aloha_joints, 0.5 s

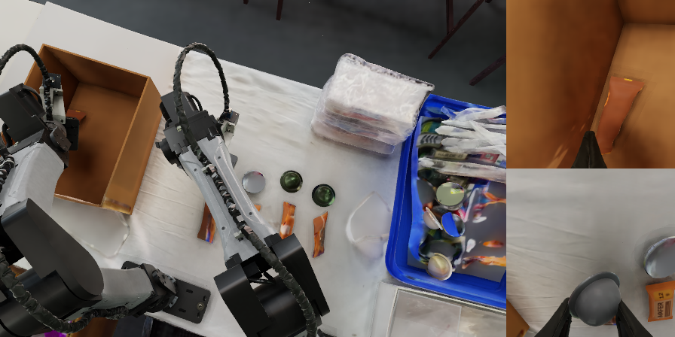R joints 47 118 93 -64 1 52, 272 136 74, 3 1 -100, -8 -100 -1, 43. L joints 51 97 54 -8 -9 38, 249 500 84, 27 58 -77, 35 -80 -49, 0. Camera 150 3 775, 21 7 -97, 33 -95 0
[0.883, 1.697, 0.946, -0.137, -0.161, 0.660, 0.00, 0.825, 2.062, 1.629, -1.114, 0.015, 0.906, 0.46]

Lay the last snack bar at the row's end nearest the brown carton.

[0.884, 1.701, 0.951, -0.130, -0.167, 0.661, 0.00, 0.828, 2.069, 1.631, -1.126, 0.022, 0.910, 0.41]
